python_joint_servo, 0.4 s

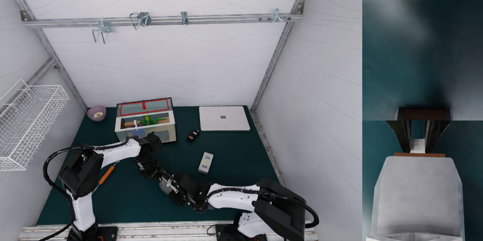R joints 60 78 29 -2 5 5, 173 -31 41, 39 50 -77, 79 -61 0, 58. L joints -37 112 73 -53 27 -90, 229 41 35, -29 -35 -89, 79 -62 -1, 13. Camera -129 -75 856, 67 0 -74, -2 -100 -2
right.servo_j([1.055, 1.359, 0.506, -0.040, 0.088, 0.096])
right.gripper.move(0.058)
left.servo_j([-0.640, 1.951, 1.278, -0.930, 0.470, -1.563])
left.gripper.move(0.013)

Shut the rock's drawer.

right.gripper.move(0.017)
left.servo_j([-0.639, 1.950, 1.277, -0.928, 0.470, -1.563])
left.gripper.move(0.030)
